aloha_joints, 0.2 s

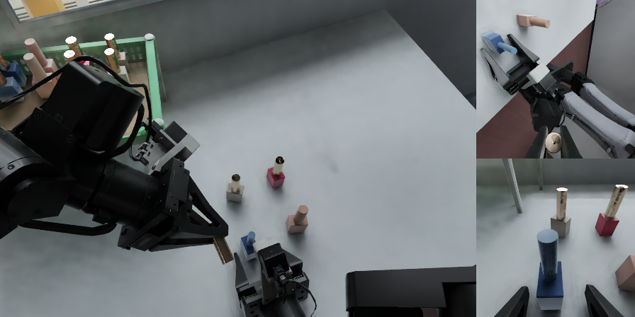R joints 79 119 18 70 58 27, 191 -43 18, 91 28 -29, 30 -95 1, 59. L joints -39 76 61 -42 47 -53, 167 21 213, -17 -79 -59, 8 -61 79, 14. Camera 24 13 627, 49 -5 -87, -6 -100 3
[-0.681, 1.330, 1.058, -0.726, 0.819, -0.922, 0.15, 1.383, 2.081, 0.322, 1.217, 1.008, 0.463, 0.64]

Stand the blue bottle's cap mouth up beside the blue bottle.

[-0.667, 1.385, 1.103, -0.750, 0.911, -1.275, 0.00, 1.449, 1.809, 0.290, 0.806, 1.086, 0.575, 0.65]
